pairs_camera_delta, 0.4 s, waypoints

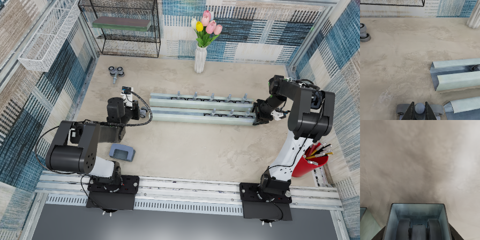R 359 -7 1000, -26 49 83, -5 85 -52, 55. L -204 -79 952, 23 -53 82, 97 16 -16, 11. Camera 877, 2 -51 -86

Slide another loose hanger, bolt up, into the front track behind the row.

R: position x=-1 y=+2 z=+4 rotation rx=+0.0 ry=+0.0 rz=+0.0 grip=-10 | L: position x=+29 y=+8 z=+9 rotation rx=-0.8 ry=-0.7 rz=-1.3 grip=-11
